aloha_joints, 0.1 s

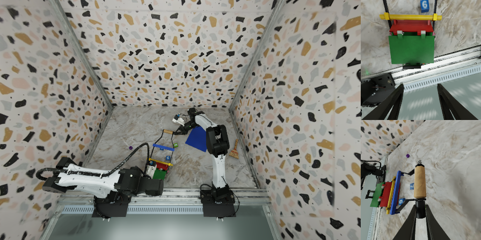R joints 17 125 99 -56 -54 -43, 386 -49 106, -15 79 -59, 84 -21 -50, 18. L joints -94 74 62 -72 -15 -79, 30 76 144, 25 -13 -96, -24 -97 6, 63. Camera -133 -52 872, 64 -3 -76, 0 -100 4
[-1.634, 1.289, 1.084, -1.251, -0.253, -1.372, 0.68, 0.289, 2.185, 1.730, -0.983, -0.942, -0.746, 0.19]

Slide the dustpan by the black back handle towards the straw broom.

[-1.673, 1.273, 1.046, -1.292, -0.333, -1.423, 0.69, 0.289, 2.185, 1.730, -0.983, -0.942, -0.746, 0.00]
